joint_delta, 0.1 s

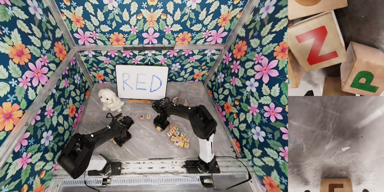R joints 38 117 79 -55 -12 78, 257 -58 22, -19 13 -97, -64 -76 2, 51. L joints -33 79 37 -48 0 -75, 162 200 24, -2 1 -100, 67 -74 -2, 50. Camera -100 61 875, 62 -1 -79, -2 -100 0

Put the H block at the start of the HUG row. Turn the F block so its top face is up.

R500500500500500500496 L499501500500500500497
